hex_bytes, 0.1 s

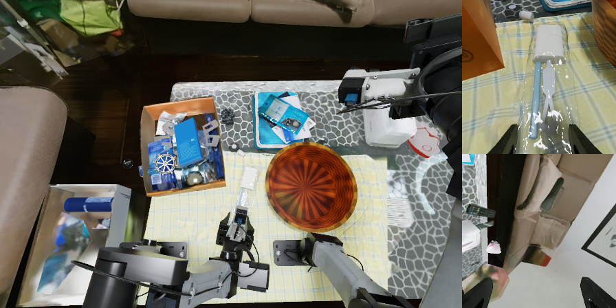R 281 270 264, 14 41 90, -30 -85 44, 92. L 27 718 49, 17 58 80, 98 2 -22, 54. Camera 736, 1 94 34, 100 -1 0

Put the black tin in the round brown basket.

8008008008008008000008737E877781378C819672
